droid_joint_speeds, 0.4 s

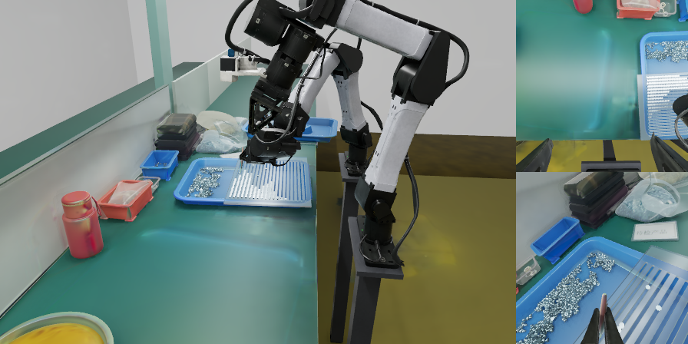R joints 48 111 64 -27 65 94, 361 -59 86, 75 -52 -41, -65 -68 -33, 4. L joints 13 77 98 -84 7 11, 275 274 302, 46 -1 -89, 0 -100 2, 92. Camera 173 1017 527, 12 -90 -41, -99 -13 0

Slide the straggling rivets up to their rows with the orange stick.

[0.00, -0.01, -0.01, 0.01, 0.00, 0.00, 1.00, 0.00, 0.00, 0.00, 0.00, 0.00, 0.00, 0.00]
